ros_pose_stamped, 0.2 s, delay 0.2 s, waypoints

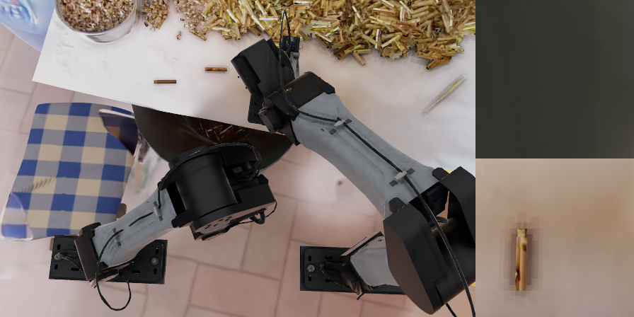R 286 -71 80, 37 -4 -93, -10 -99 0, 37. L 209 55 -138, 71 10 -70, -69 -8 -72, 92. Camera -1 -9 854, 23 1 -97, 4 -100 0
right_pose: {position: {x: 0.2860, y: -0.0713, z: 0.0796}, orientation: {x: 0.980, y: -0.050, z: 0.191, w: 0.009}}
right_gripper: {position: 0.0365}
left_pose: {position: {x: 0.2094, y: 0.0545, z: -0.1378}, orientation: {x: -0.691, y: 0.608, z: -0.253, w: 0.297}}
left_gripper: {position: 0.0922}

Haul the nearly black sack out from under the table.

right_pose: {position: {x: 0.2861, y: -0.0651, z: 0.0688}, orientation: {x: 0.979, y: -0.053, z: 0.196, w: 0.015}}
right_gripper: {position: 0.0355}
left_pose: {position: {x: 0.2194, y: 0.0520, z: -0.1482}, orientation: {x: -0.692, y: 0.607, z: -0.254, w: 0.297}}
